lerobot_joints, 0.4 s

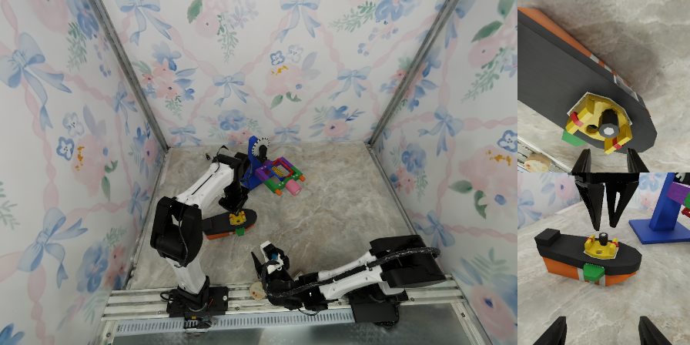R joints 95 102 43 27 63 27, 118 88 128, 85 46 -26, 48 -88 0, 55. L joints -24 100 82 -75 3 -79, 277 173 131, -6 -4 -100, 81 -58 -3, 27. Camera -123 113 859, 62 -3 -78, -5 -100 1
{"right_j1.pos": 94.5, "right_j2.pos": 101.7, "right_j3.pos": 43.1, "right_j4.pos": 27.2, "right_j5.pos": 62.5, "right_j6.pos": 27.5, "right_grip.pos": 59, "left_j1.pos": -23.8, "left_j2.pos": 99.6, "left_j3.pos": 82.1, "left_j4.pos": -74.9, "left_j5.pos": 3.1, "left_j6.pos": -78.9, "left_grip.pos": 29}

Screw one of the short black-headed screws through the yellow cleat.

{"right_j1.pos": 94.5, "right_j2.pos": 101.7, "right_j3.pos": 43.1, "right_j4.pos": 27.2, "right_j5.pos": 62.5, "right_j6.pos": 27.5, "right_grip.pos": 60, "left_j1.pos": -24.7, "left_j2.pos": 98.0, "left_j3.pos": 80.3, "left_j4.pos": -72.6, "left_j5.pos": -0.3, "left_j6.pos": -80.1, "left_grip.pos": 28}
